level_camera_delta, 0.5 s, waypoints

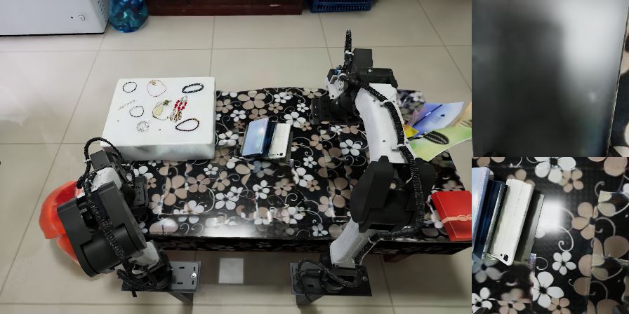R 239 642 530, -16 92 37, 99 14 6, 76. L -334 835 363, -3 98 18, 98 -1 21, 65. Camera 852, -2 84 54, 100 2 0

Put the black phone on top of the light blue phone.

R500500500500500500501 L543435502502505493459
